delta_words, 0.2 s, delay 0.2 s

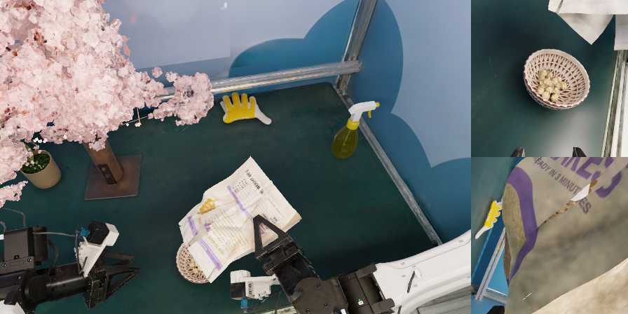R 62 591 280, -42 6 91, -40 -91 -12, 67. L -209 669 231, 78 49 39, 58 -32 -75, 34. Camera 807, 0 80 60, 100 -1 0

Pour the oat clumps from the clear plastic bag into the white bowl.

R right 5 tipnear 1 cw 1 tipleft 6 close 41 L right 0 open 1
